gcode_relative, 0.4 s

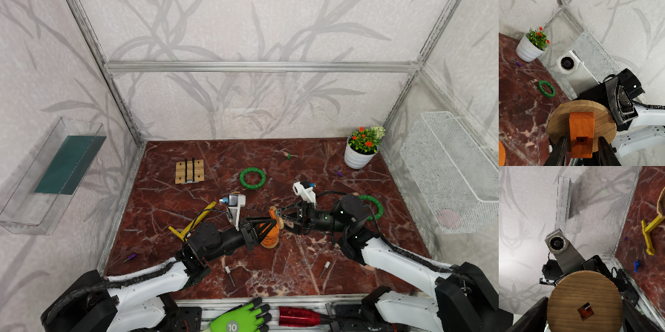R 209 -24 247, 9 100 1, 18 0 -98, 66. L 200 1 245, 41 -91 6, -61 -22 76, 29. Camera -124 66 885, 63 -1 -78, -1 -100 1

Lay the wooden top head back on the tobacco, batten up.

T1 G91 G1 X0.0 Y0.0 Z0.0 A0.0 B0.0 C0.0 S58.7
T2 G91 G1 X0.2 Y-0.3 Z0.6 A0.0 B-0.2 C0.1 S11.2
